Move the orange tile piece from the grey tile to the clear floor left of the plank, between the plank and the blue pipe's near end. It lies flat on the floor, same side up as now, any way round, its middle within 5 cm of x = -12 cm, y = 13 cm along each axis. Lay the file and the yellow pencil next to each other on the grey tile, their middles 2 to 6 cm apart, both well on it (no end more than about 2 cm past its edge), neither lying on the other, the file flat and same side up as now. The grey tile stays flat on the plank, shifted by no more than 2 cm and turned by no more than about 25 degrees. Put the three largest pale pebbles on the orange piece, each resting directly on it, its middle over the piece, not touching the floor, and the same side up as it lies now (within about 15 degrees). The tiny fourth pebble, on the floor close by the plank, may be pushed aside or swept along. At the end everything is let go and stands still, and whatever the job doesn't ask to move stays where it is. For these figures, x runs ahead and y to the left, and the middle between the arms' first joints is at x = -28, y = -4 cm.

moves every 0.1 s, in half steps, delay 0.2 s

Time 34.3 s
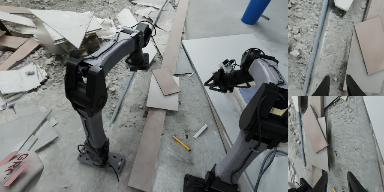C554 R574648372448578536579560485035 L494640392507594534600492502029

R449524572506490546500 L556522559507480494500
R449524570506490546500 L556524559507480494500
R451524561505490548500 L555528557505478495500
R455522556505488548500 L552532554505478495500
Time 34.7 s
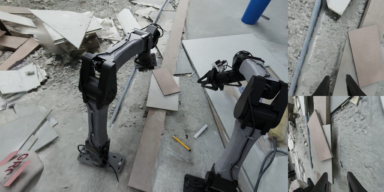C554 R569655383435568534569571488035 L502647399507594533599489510029

R465506537505492540500 L536520542505482496500
R466508528503492534500 L529520536506486498500
R465506522504494528500 L524516533508488500500
R466512526503494526500 L526518534508490500500
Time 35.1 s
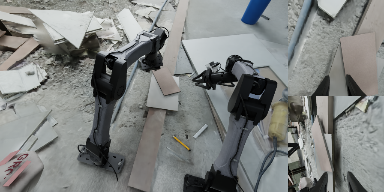C554 R566662391426558533559580491035 L509653404507595532598487517029

R468514521503494524500 L525518530508492500500
R472512518500494523500 L522516527508494500500
R478506517502496522500 L518510528508494500500
R479504514502496522500 L516508527508494500500
